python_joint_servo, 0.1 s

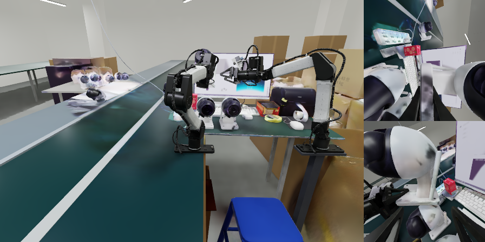R joints 49 98 75 16 -15 22, 318 128 311, 43 90 -12, 80 -43 -41, 89. L joints -26 46 51 -29 -30 -91, 284 268 288, 93 12 -35, 37 -15 92, 18. Camera -857 344 489, 93 3 -37, 3 -100 0
right.servo_j([0.856, 1.706, 1.312, 0.273, -0.267, 0.393])
right.gripper.move(0.089)
left.servo_j([-0.445, 0.800, 0.886, -0.509, -0.529, -1.594])
left.gripper.move(0.018)

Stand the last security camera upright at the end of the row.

right.servo_j([0.856, 1.702, 1.312, 0.277, -0.270, 0.393])
right.gripper.move(0.088)
left.servo_j([-0.444, 0.806, 0.895, -0.512, -0.519, -1.592])
left.gripper.move(0.000)
